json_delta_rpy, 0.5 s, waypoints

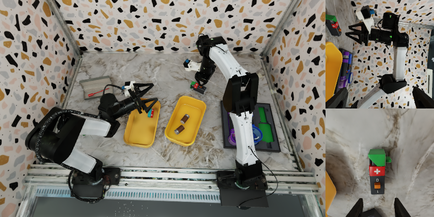R 464 -170 85, 4 0 -100, 86 -51 3, 44. L 303 69 208, 51 -86 6, 9 13 99, 89. Camera -136 0 842, 50 3 -87, 3 -100 -2

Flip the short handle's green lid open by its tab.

{"right": {"position": {"x": -0.8, "y": -2.1, "z": -55.4}, "rotation": {"roll": -0.4, "pitch": 1.8, "yaw": 0.1}, "grip": 0.48}, "left": {"position": {"x": 0.2, "y": -0.1, "z": 0.0}, "rotation": {"roll": 0.1, "pitch": 0.0, "yaw": 0.1}, "grip": 0.95}}
